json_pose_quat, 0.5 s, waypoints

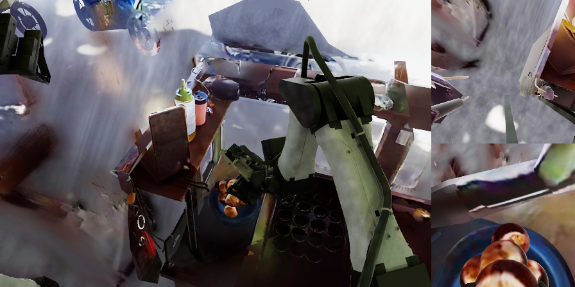R 423 -66 -156, 48 58 -66, 77 -64 -1, 41. L 269 269 304, 47 0 -88, -2 -100 -1, 92. Camera -130 -11 542, 72 -1 -70, -4 -100 -3
{"right": {"position": [0.423, -0.066, -0.156], "rotation": [0.179, -0.824, -0.386, -0.375], "gripper": 0.041}, "left": {"position": [0.269, 0.269, 0.304], "rotation": [0.002, -0.971, 0.010, -0.241], "gripper": 0.092}}

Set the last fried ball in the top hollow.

{"right": {"position": [0.421, -0.066, -0.156], "rotation": [0.181, -0.823, -0.389, -0.372], "gripper": 0.062}, "left": {"rotation": [0.002, -0.970, 0.010, -0.241]}}
